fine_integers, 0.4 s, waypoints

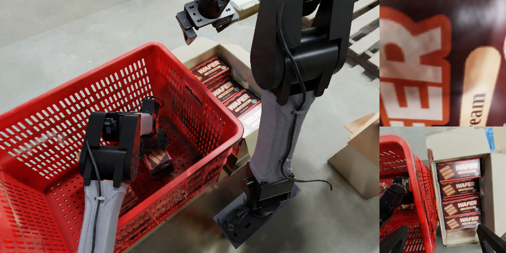R 394 -341 483, 27 -4 -96, -14 -99 1, 91. L 388 -111 79, 14 -2 -99, -14 -99 0, 81. Camera -6 2 911, 40 -30 -87, -60 -80 0
39386,-34089,48309,30797,-2104,4317,9146,38758,-11061,7867,31120,-2206,2250,8115

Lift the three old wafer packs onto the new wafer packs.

39381,-34087,48301,30798,-2104,4314,9198,38567,-10810,8524,31229,-2094,2117,9200
